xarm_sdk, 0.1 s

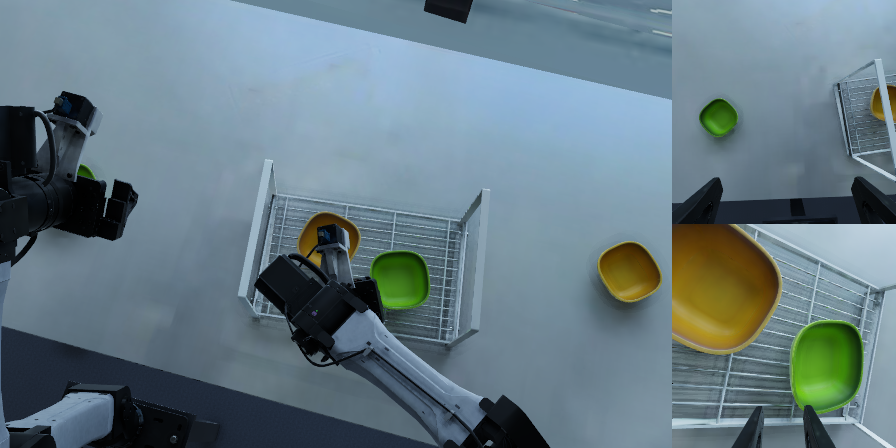R 272 3 96, 48 -18 -86, 30 -89 35, 30. L 269 345 313, 48 -2 -88, -4 -100 0, 95. Camera 59 -15 1057, 31 8 -95, 25 -97 0
right.set_servo_cartesian([272.1, 2.5, 95.9, 158.0, -21.9, 27.2])
right.set_gripper_position(270)
left.set_servo_cartesian([269.2, 344.7, 312.9, 179.8, -28.7, -2.4])
left.set_gripper_position(850)

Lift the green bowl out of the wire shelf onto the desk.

right.set_servo_cartesian([276.4, -0.3, 96.8, 155.6, -21.8, 28.3])
right.set_gripper_position(268)
